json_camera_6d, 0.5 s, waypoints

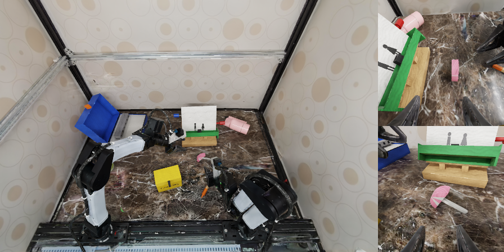R 104 213 893, -38 -45 81, 92 -22 31, 41. L -31 96 902, 85 22 48, 9 83 -55, 55. Camera 897, 0 -64 -77
{"right": {"position": [0.104, 0.213, 0.893], "rotation": [-0.039, -0.863, -0.504, 0.925, -0.222, 0.309], "gripper": 0.041}, "left": {"position": [-0.031, 0.096, 0.902], "rotation": [0.514, -0.514, -0.687, 0.095, 0.830, -0.550], "gripper": 0.055}}

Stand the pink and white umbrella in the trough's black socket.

{"right": {"position": [0.091, 0.194, 0.901], "rotation": [0.288, -0.846, -0.449, 0.919, 0.113, 0.377], "gripper": 0.041}, "left": {"position": [-0.031, 0.083, 0.895], "rotation": [0.495, -0.491, -0.717, 0.101, 0.852, -0.513], "gripper": 0.056}}
